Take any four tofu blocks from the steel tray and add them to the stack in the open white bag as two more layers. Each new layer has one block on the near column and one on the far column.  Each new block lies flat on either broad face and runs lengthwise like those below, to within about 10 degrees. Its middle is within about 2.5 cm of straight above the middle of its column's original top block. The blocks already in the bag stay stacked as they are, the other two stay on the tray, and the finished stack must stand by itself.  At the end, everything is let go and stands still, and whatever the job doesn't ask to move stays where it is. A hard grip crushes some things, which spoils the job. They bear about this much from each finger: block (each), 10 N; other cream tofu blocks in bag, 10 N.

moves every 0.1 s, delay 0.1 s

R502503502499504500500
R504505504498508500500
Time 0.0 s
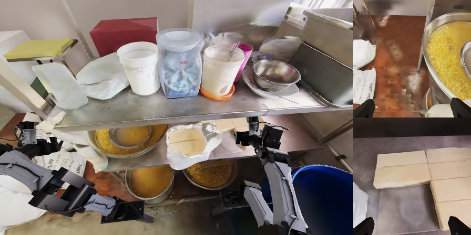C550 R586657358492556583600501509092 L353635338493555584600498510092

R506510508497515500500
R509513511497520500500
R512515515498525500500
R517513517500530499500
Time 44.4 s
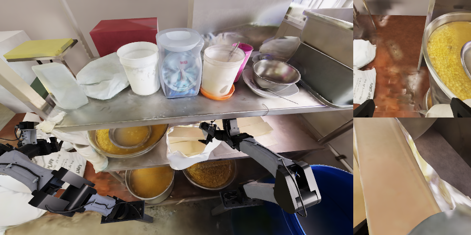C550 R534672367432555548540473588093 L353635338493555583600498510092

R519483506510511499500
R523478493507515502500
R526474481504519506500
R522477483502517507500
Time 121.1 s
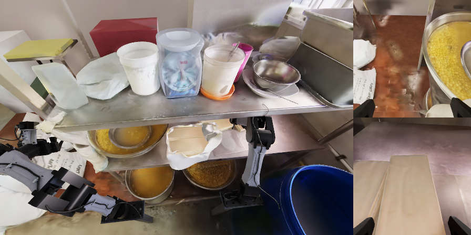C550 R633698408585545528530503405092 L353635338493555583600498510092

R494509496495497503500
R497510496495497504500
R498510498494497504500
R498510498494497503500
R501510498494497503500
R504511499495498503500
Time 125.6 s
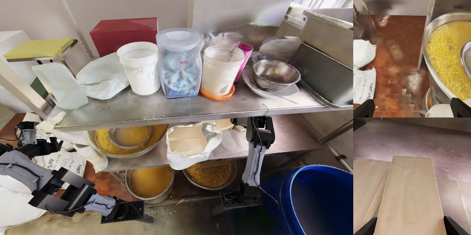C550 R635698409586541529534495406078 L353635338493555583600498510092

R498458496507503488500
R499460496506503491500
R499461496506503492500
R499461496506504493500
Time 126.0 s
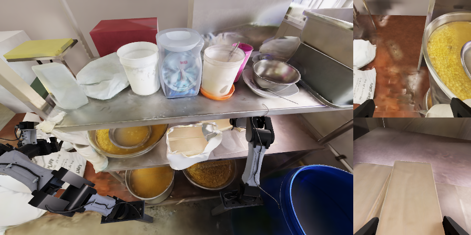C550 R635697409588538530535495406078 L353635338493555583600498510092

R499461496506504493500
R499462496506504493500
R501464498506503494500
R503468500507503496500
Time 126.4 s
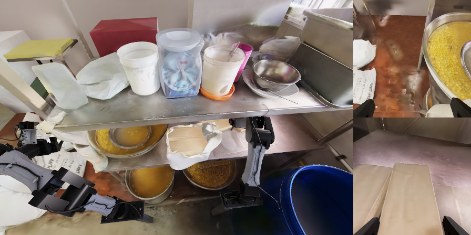C550 R634695408589535529533492406078 L353635338493555583600498510092

R503477504507501498500
R501490506506500500500
R500500506503499501500
R500502506502498501500
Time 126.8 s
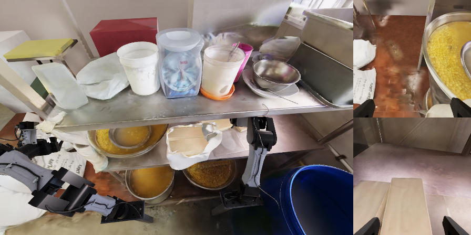C550 R635687407591530528530496405078 L353635338493555583600498510092

R500502505
R500503505
R500504504
R499505503
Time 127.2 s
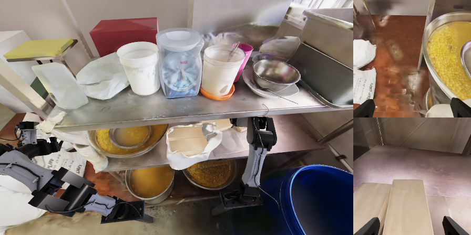C550 R635687407591529528530498405078 L353635338493555583600498510092

R500505503
R500504502
R500504501
R500504501
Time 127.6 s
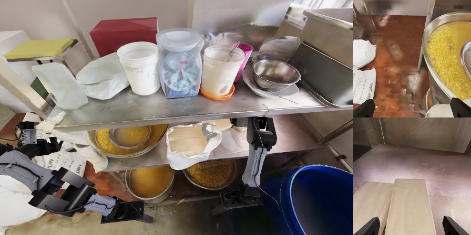C550 R635687408591530530532498405078 L353635338493555583600498510092

R500503500
R501503500
R500503500
R500503500
R500503500
R501504499
R500504499
R500503500
R500502500
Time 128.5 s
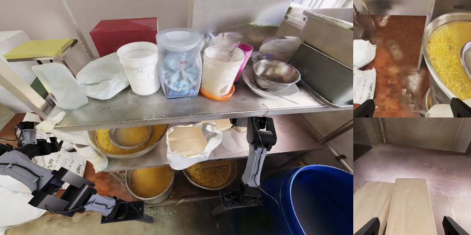C550 R635687408591530530532498405078 L353635338493555583600498510092

hold
hold
hold
R497503497499500503514
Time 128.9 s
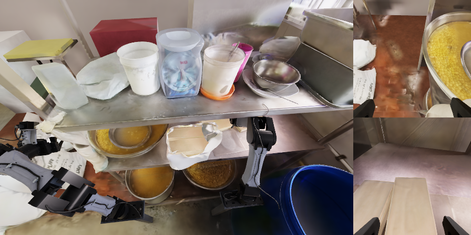C550 R635688408591530530532498405078 L353635338493555583600498510092

R495507495499499505513
R492513494497499508508
R490518493496499511500
R489519492496500512500
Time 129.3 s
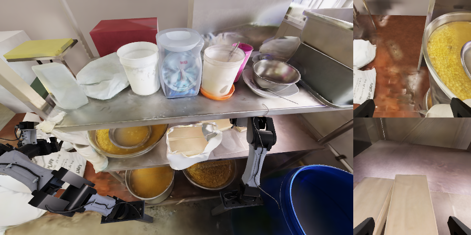C550 R634690408589534530533497406091 L353635338493555583600498510092

R489518493497500512500
R490515493497500510500
R491513493497500508500
R492510494497500506500
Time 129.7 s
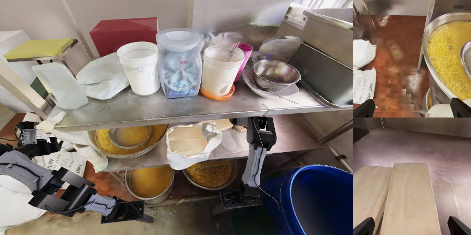C550 R632694407586542529533498406091 L353635338493555583600498510092

R493508495498501505500
R494509496498501504500
R495511496498501504500
R495514495497500504500
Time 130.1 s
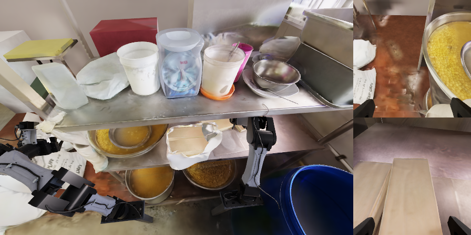C550 R632695407585545529533500406091 L353635338493555583600498510092

R496516495496500504500
R499515495496500504500
R501514496497501504500
R502511495497501503500
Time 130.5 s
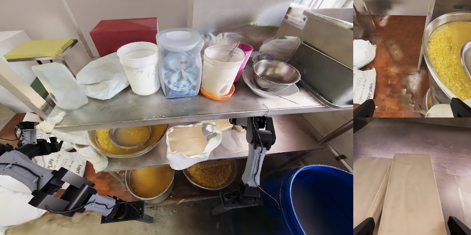C550 R631698408583547530534499406091 L353635338493555583600498510092

R503509496497501503500
R506509495497501503500
R507509496497502503500
R508510495497502503500
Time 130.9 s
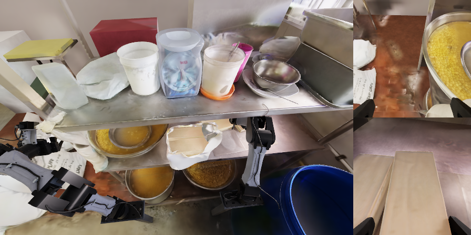C550 R632698409583548530534500406091 L353635338493555583600498510092

R507511495497501502500
R505512494496501502500
R503512494496501502500
R502511494497501502500
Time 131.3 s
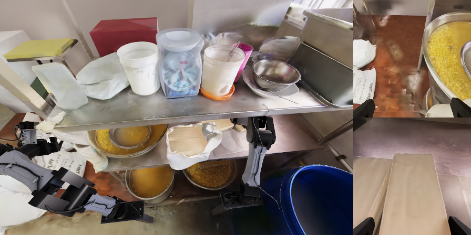C550 R633699409583548530533500406091 L353635338493555583600498510092

R502511494497500502500
R502511494497500502500
R502511494497501502500
R501511494497501502500
R501510495497500502500
R500510495496500502500
R500509495496500501500
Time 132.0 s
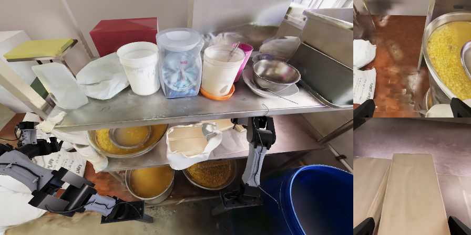C550 R634699409582548530533501406091 L353635338493555583600498510092

R500509495496500501500
R499509495496500501500
R499508496497500501500
R499508496497500501500
R499508496496500501500
R499508496496500501500
R499508496496500501500
R499508496497500501500
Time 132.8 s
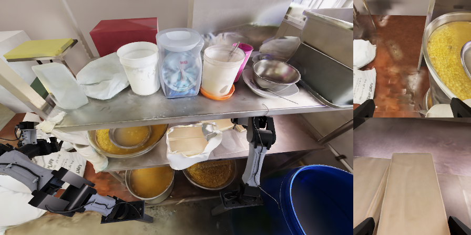C550 R634699409582549529533501406091 L353635338493555583600498510092

R499507496497500501500
R499507496497500501500
R499508496496499501500
R499507496496499501500
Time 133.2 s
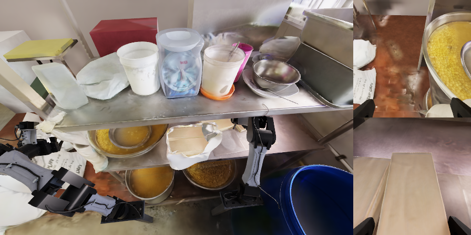C550 R634699409582549529533501406091 L353635338493555583600498510092

R500508496496500501493
R500508496496500501493
R500508497497500500495
R500507499
R500507499
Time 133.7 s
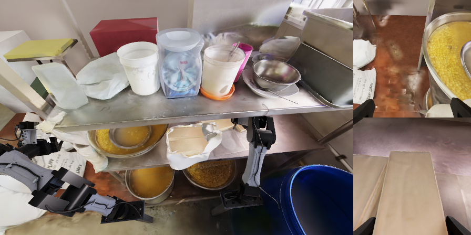C550 R634700408582549528533498406084 L353635338493555583600498510092

R500507499
R500507499
R500506499
R500506499
R500507499
R500507499
R500506499
R500506499
R500507499
R500506499
R500506499
R500507499
R500506499499500501495
R500506499500500501495
R499506500500499501495
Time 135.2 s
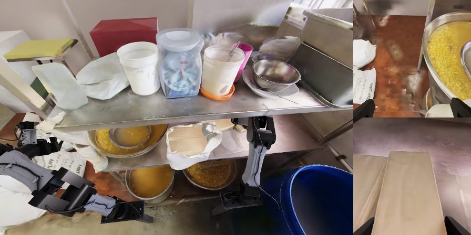C550 R635700408583549527533497406081 L353635338493555583600498510092

R499506500501500501495
R499506500501500501495
R499506499501501501495
R499506498501501501495
